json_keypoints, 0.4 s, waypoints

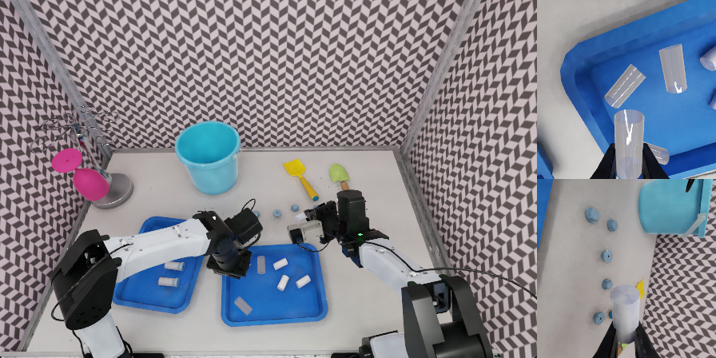R 362 -167 133, 66 51 -55, 52 21 83, 15. L 221 37 71, 7 -9 -99, -26 -96 7, 22. Camera -124 -63 881, 64 1 -77, 0 -100 -1
{"right": {"points": [282.7, -228.6, 198.8, 352.7, -170.7, 118.4, 371.3, -163.4, 147.7]}, "left": {"points": [213.2, 47.6, 189.8, 215.6, 17.0, 71.9, 226.7, 57.3, 69.1]}}

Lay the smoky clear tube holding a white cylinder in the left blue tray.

{"right": {"points": [283.0, -146.2, 190.1, 358.2, -79.3, 122.7, 370.1, -70.7, 152.8]}, "left": {"points": [280.3, 85.6, 240.9, 263.3, 40.4, 129.5, 287.7, 67.6, 121.0]}}
